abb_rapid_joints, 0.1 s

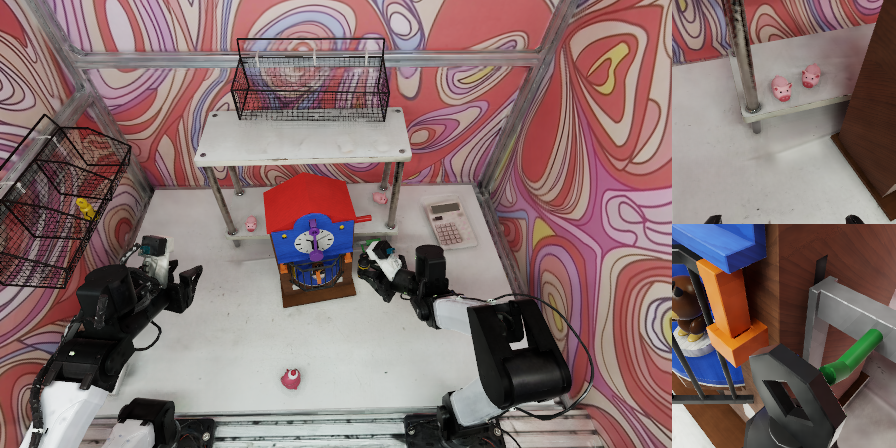R joints 10 88 29 30 -43 -21, 342 -135 118, 54 77 -34, 82 -57 1, 28. L joints -6 37 40 -27 8 4, 264 248 256, 88 -24 -42, -26 -97 0, 50. Camera -123 -58 873, 63 -1 -78, -2 -100 -1
T_ROB_R: MoveAbsJ [9.7,88.1,29.4,29.6,-42.7,-20.9], vmax, fine, tool0;
T_ROB_R: g_MoveTo 28.0;
T_ROB_L: MoveAbsJ [-5.9,37.0,39.7,-27.4,8.3,4.3], vmax, fine, tool0;
T_ROB_L: g_MoveTo 49.7;

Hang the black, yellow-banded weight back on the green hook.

T_ROB_R: MoveAbsJ [9.7,89.0,30.1,29.6,-42.4,-20.7], vmax, fine, tool0;
T_ROB_R: g_MoveTo 0.0;
T_ROB_L: g_MoveTo 50.3;
